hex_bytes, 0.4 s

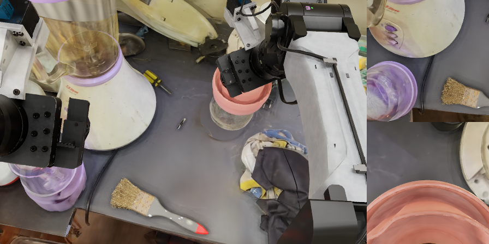R 111 520 364, -18 90 40, 91 0 42, 83. L -162 362 183, 6 88 48, 99 2 -15, 95. Camera 666, 0 89 45, 100 0 0

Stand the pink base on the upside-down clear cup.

7FC7FC8008067FD7EE3C7800800800800800800000
